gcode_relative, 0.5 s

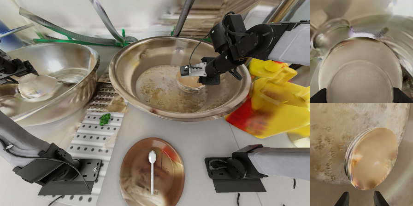R 339 -213 175, 55 5 -83, 84 0 55, 34. L 405 674 129, 39 31 -87, 68 -74 3, 86. Camera -17 -2 462, 60 -1 -80, -1 -100 1

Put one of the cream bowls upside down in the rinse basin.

T1 G91 G1 X-0.3 Y0.2 Z0.1 A0.1 B0.0 C0.1 S35.3
T2 G91 G1 X0.2 Y-1.1 Z-1.0 A-0.1 B-0.1 C0.1 S45.1
